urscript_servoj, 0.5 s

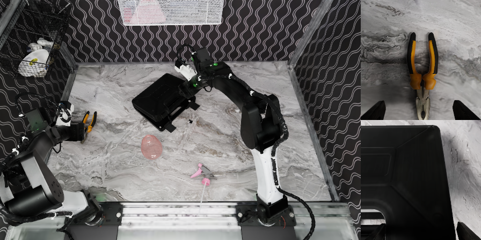R joints 25 128 112 -41 -12 -19, 497 -33 114, 39 42 -82, 73 -68 0, 74. L joints 30 81 41 -17 21 27, 319 420 79, 63 -4 -78, -6 -100 1, 75. Camera -102 -22 852, 51 2 -86, 0 -100 -2
servoj([0.4345, 2.2282, 1.9507, -0.7200, -0.2152, -0.3265]) # right
rq_move(53) # right
servoj([0.5252, 1.4157, 0.7187, -0.2935, 0.3661, 0.4704]) # left
rq_move(51) # left

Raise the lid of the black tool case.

servoj([0.4424, 2.2086, 1.9839, -0.7414, -0.2299, -0.3160]) # right
rq_move(0) # right
rq_move(49) # left
